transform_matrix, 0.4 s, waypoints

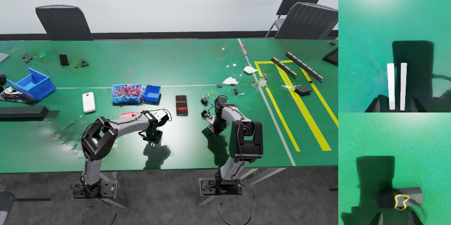R 286 -319 35, 2 0 -100, 61 -79 1, 32. L 249 30 22, 1 -1 -100, -34 -94 1, 38. Camera -164 -46 989, 52 -2 -85, -3 -100 0
right matrix: 0.794 0.607 0.019 0.286 0.607 -0.794 -0.001 -0.319 0.014 0.013 -1.000 0.035; gripper: 0.032
left matrix: 0.939 -0.344 0.010 0.249 -0.344 -0.939 -0.013 0.030 0.014 0.008 -1.000 0.022; gripper: 0.038

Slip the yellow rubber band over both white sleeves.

right matrix: 0.800 0.600 0.011 0.293 0.600 -0.800 -0.003 -0.320 0.007 0.009 -1.000 0.031; gripper: 0.033
left matrix: 0.939 -0.344 -0.006 0.248 -0.344 -0.939 0.000 0.029 -0.006 0.002 -1.000 0.011; gripper: 0.039
